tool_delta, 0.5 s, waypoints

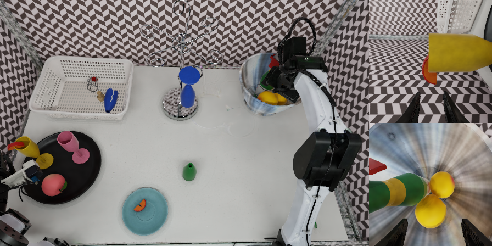R 355 700 536, 17 90 40, 81 11 -58, 79. L -509 702 274, -23 3 97, 3 100 -3, 35. Camera 851, 3 87 49, 100 -3 0

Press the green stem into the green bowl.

R475531446500499500453 L522491459488500496501
